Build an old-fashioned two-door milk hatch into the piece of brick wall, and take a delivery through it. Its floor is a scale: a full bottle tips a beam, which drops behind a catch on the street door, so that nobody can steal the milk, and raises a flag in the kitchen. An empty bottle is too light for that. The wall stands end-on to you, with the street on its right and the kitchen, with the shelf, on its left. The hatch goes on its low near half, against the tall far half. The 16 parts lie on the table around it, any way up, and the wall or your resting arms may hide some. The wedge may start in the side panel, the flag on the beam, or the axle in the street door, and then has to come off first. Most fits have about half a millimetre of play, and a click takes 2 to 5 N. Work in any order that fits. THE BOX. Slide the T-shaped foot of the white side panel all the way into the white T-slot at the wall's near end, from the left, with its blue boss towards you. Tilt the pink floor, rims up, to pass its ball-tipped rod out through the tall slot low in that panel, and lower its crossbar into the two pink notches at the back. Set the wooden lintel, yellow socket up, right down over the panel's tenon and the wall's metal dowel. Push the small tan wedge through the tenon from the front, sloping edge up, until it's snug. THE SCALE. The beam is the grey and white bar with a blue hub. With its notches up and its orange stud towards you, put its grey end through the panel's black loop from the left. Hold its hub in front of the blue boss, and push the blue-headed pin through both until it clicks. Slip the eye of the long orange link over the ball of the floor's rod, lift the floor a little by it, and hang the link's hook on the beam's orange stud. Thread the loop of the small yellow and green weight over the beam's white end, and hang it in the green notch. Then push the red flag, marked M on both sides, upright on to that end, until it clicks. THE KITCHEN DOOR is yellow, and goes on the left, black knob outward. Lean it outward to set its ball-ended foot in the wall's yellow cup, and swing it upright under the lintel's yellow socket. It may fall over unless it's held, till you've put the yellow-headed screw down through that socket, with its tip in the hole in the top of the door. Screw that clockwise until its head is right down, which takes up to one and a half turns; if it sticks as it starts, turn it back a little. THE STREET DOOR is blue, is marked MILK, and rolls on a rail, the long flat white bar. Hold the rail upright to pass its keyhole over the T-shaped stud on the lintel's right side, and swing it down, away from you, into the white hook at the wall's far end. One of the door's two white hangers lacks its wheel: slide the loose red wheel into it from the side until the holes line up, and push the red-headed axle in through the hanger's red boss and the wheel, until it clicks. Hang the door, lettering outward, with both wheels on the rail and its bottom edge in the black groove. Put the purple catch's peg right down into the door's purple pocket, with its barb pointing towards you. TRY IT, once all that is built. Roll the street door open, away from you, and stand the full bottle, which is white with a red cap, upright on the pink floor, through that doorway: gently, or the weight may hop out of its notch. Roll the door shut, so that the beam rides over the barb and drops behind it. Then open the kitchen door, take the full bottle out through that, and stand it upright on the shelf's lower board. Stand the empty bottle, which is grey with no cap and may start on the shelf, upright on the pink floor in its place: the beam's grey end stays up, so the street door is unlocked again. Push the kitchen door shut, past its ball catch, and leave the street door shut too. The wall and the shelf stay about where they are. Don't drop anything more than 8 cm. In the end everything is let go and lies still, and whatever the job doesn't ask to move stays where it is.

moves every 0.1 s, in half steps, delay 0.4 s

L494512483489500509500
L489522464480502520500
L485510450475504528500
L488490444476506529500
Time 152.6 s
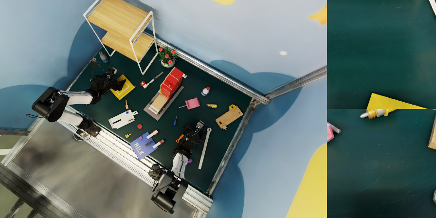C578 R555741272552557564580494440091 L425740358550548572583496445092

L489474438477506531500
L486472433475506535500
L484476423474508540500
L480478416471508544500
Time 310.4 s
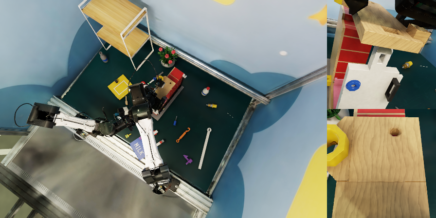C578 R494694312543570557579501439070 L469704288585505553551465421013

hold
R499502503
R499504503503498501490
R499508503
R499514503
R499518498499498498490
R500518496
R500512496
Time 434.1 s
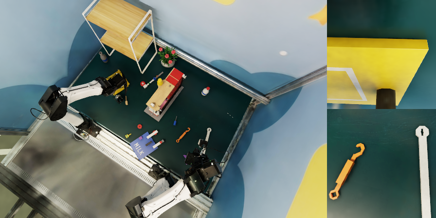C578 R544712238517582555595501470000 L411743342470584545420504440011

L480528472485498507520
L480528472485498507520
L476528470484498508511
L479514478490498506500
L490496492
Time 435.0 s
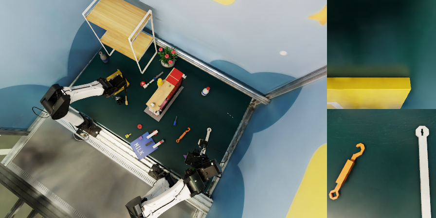C578 R544712238517582555595501470000 L410748339469587539421499439037

L502490503
L500492504
L499496503
hold
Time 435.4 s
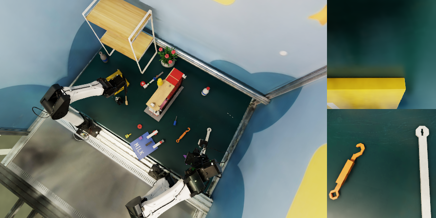C578 R544712238517582555595501470000 L409748339469587538421498439037

hold
hold
hold
L502482485498498504500
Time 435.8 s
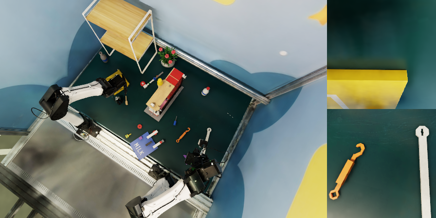C578 R544712238517582555595501470000 L409747339469587539421500439037

L500464467494498506500
L511446465496498505500
L525434472
L531436482502500496500
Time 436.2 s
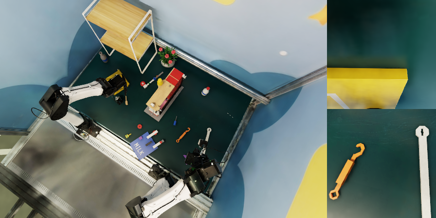C578 R544712238517582555595501470000 L409747339469586540421500439037

L528444485502500496500
L516464488
L509478492
L505490497
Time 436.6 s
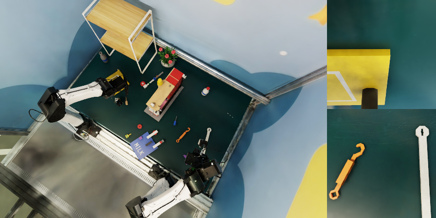C578 R544712238517582555595501470000 L411740335468586539421498439037

L506492498
L510492501
L510492501
L511492502
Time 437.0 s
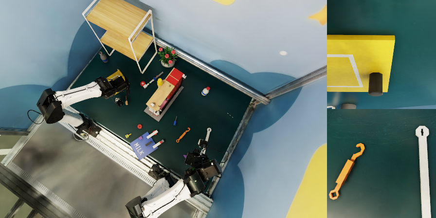C578 R544712238517582555595501470000 L413735333468586539421499438037

L508496502
hold
hold
hold
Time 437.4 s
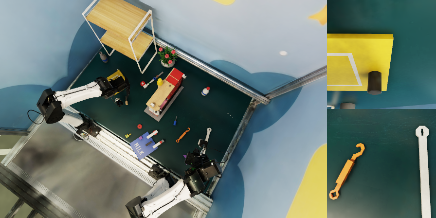C578 R544712238517582555595501470000 L413735333468586539421499438037

hold
L503492493
L507482489
L508476486
L508472486
L500482488
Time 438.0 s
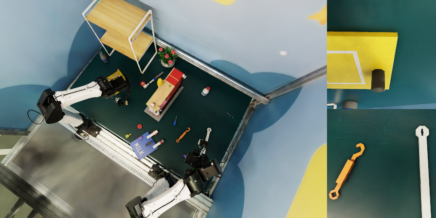C578 R544712238517582555595501470000 L414734333469586540421500438037

L497490492
L494496494
L495498496
L496498498
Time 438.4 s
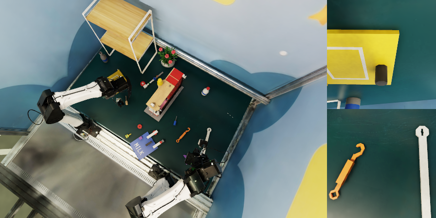C578 R544712238517582555595501470000 L416730332469586540421500439037

hold
hold
L500514522502504496500
L499530543505508492500
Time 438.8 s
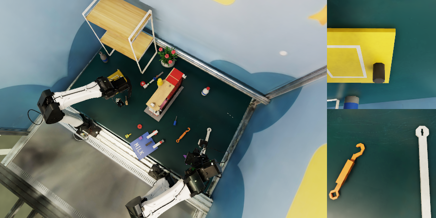C578 R544712238517582555595501470000 L416730331468586540421499439037

L491550558505510492500
L482560561502508496500
L491546546502510496500
L496542538502510499500
L494546532500508500500
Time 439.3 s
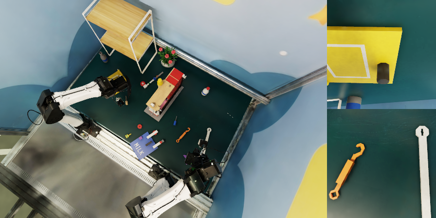C578 R544712238517582555595501470000 L416730333470586541421501439037

L485550529497506502500
L488546522498504504500
L488544515496504505500
L489540509496502505500
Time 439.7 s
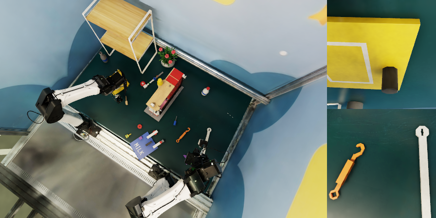C578 R544712238517582555595501470000 L413736340473586543420504440037

L485540507494500506500
L484538505494500506500
L485538502494502506500
L483538504493502504500
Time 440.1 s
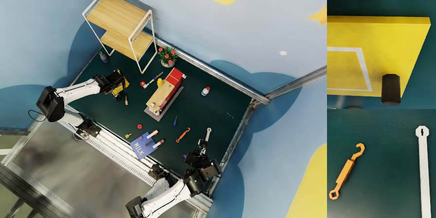C578 R544712238517582555595501470000 L411740343472586543420504441037

L483538504493502504500
L485538502493500504500
L488532500494502506500
L490528499494502506500
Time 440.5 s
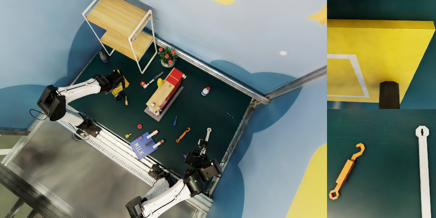C578 R544712238517582555595501470000 L409743344471586542420503440037

L490526499496502505500
L492524498496502505500
L490526499496502505500
L490524499494502506500
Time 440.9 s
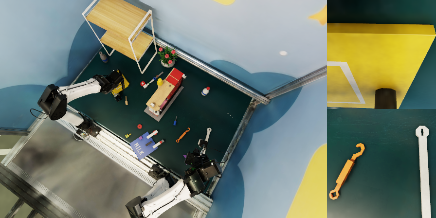C578 R544712238517582555595501470000 L408744344471586541420502440037

L492520498495502503500
L496512500
L500504500
hold
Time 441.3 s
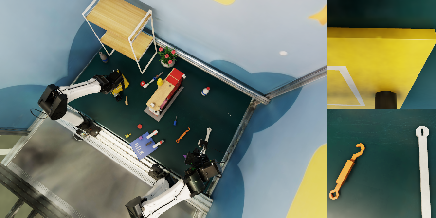C578 R544712238517582555595501470000 L408746344470586541420501440037

hold
hold
L501500497500500500482
L503500498500500500482
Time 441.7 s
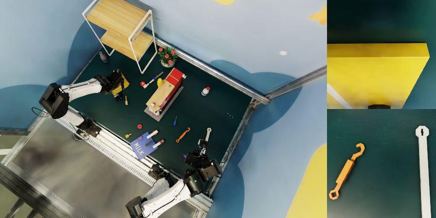C578 R544712238517582555595501470000 L407748344469586540420499440037

L503500498500500500470
L503500498500500500479
L502500499500500500484
L502500499500500500484
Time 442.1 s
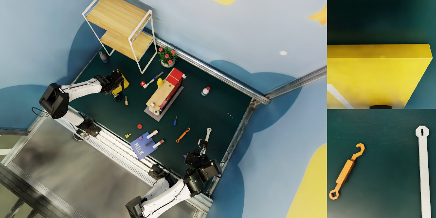C578 R544712238517582555595501470000 L407748344470587540420499441025

L502500499500500500484
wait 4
R484504508495500484500
R469508518488502470500
R446508527486496459500
R447500529488498455500
R481498515493508467500
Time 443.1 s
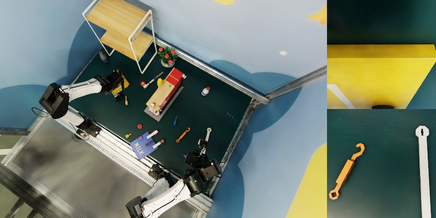C578 R544712238517582555595500470000 L408748344470587540420500441017

R485500514494510468500
R481498519496508467500
R454500532495496463500
R450496534497496462500
